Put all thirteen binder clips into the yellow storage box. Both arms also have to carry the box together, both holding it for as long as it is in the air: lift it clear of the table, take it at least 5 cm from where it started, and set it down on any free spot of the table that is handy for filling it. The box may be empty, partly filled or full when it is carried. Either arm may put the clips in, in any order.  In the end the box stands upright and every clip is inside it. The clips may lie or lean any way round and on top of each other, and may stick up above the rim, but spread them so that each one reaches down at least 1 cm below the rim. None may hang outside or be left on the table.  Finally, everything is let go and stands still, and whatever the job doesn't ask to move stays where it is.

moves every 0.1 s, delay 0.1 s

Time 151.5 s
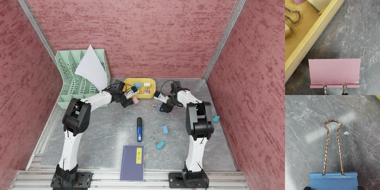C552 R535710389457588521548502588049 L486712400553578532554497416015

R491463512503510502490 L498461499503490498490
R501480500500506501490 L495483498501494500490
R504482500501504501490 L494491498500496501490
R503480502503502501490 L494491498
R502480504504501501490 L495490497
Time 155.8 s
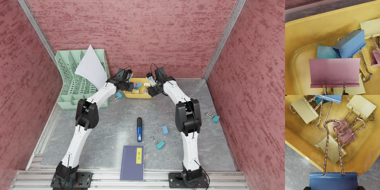C552 R519698411470586542582501557049 L483706428535576554592484463016

R483500537506525500490 L502478505505500498500
R486502534506523500490 L495463496505502500500
R489504530505522500490 L488454487503504502500
R493502522504519500490 L485450483503505503500
R495505520504519500490 L480448481502509507500
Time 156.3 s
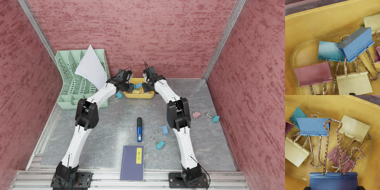C552 R511702423480584550594501535049 L482708427533578554592485464030

R494508519504519499490 L476454479500512511500
R495509517504515499490 L467469477497514515540
R496510514504511499490 L461477477496515517540
R499503508504507498490 L458481477496516517529
R500493508505505499490 L459482478496516517509
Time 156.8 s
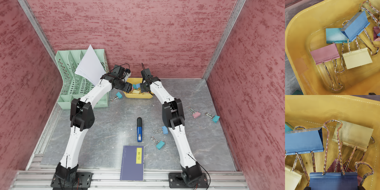C552 R509711428488585552598502519049 L474699421529583548588497452071

R499488509506504499490 L462487481497517517505
R498487508506504499490 L464494482496517517500
R498487508506503499514 L470501486497516516500
R498487508506503499513 L475506489496516516500
R497474508508502500510 L482509492497513513500
